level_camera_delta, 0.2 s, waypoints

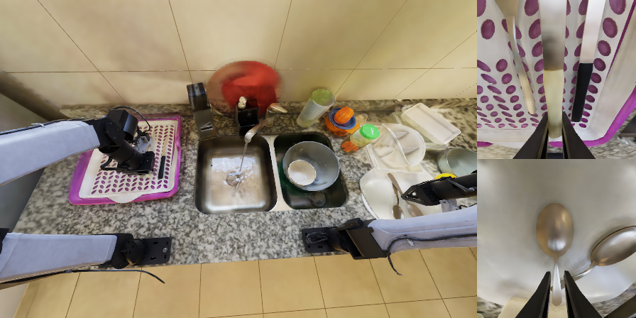R 635 535 106, -1 100 1, -96 -1 -27, 22. L -311 525 188, 0 100 -2, 100 0 9, 17. Camera 562, 3 91 42, 100 -3 0

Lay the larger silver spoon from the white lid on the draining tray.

R500517494497498500499 L502509500501500499483
